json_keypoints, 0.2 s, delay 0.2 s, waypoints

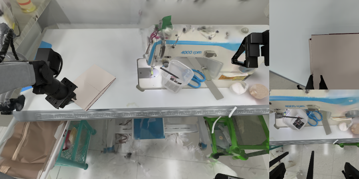R 280 -299 309, 46 -1 -89, -3 -100 0, 93. L 335 223 22, 17 -13 -98, 76 -62 21, 10. Camera 53 -4 566, 51 -4 -86, -3 -100 2
{"right": {"points": [224.9, -298.1, 415.6, 281.1, -242.8, 308.9, 277.9, -355.9, 308.6]}, "left": {"points": [315.0, 238.7, 139.3, 346.7, 214.1, 25.2, 324.3, 232.4, 18.9]}}

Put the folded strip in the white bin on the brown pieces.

{"right": {"points": [224.8, -298.0, 415.7, 281.1, -242.7, 309.0, 277.8, -355.9, 308.7]}, "left": {"points": [312.7, 238.5, 152.0, 334.5, 219.1, 35.1, 319.2, 231.6, 31.9]}}
